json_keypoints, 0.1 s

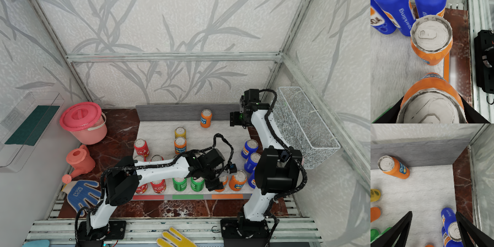R 440 -335 203, 50 -3 -87, -6 -100 0, 80. L 182 -212 95, 3 -56 -83, -100 -8 1, 65. Camera -130 -57 877, 64 0 -77, -1 -100 -1
{"right": {"points": [380.3, -331.5, 307.0, 443.2, -285.4, 203.0, 436.7, -385.2, 202.9]}, "left": {"points": [178.0, -144.0, 194.1, 139.6, -215.2, 95.7, 224.6, -208.2, 94.5]}}

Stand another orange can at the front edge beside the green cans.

{"right": {"points": [380.3, -331.5, 307.0, 443.2, -284.8, 203.0, 436.6, -385.7, 202.9]}, "left": {"points": [179.2, -145.4, 171.4, 133.5, -212.1, 69.4, 234.0, -202.8, 68.2]}}
